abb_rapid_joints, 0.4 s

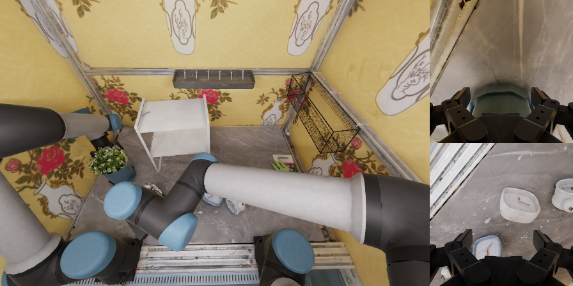R joints -118 -95 122 -117 -106 -74, 135 87 186, 24 -14 -96, 69 72 7, 85. L joints -168 -65 105 -106 -101 -24, 446 484 48, -35 -27 -90, 61 -79 -1, 85. Camera -65 -63 799, 65 -2 -76, -2 -100 1
T_ROB_R: MoveAbsJ [-118.3,-95.0,122.2,-116.6,-106.0,-73.7], vmax, fine, tool0;
T_ROB_R: g_MoveTo 85.0;
T_ROB_L: MoveAbsJ [-168.4,-64.8,105.2,-106.5,-100.9,-23.9], vmax, fine, tool0;
T_ROB_L: g_MoveTo 84.9;

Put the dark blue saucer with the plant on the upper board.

T_ROB_R: MoveAbsJ [-117.8,-91.8,119.6,-117.7,-106.7,-76.8], vmax, fine, tool0;
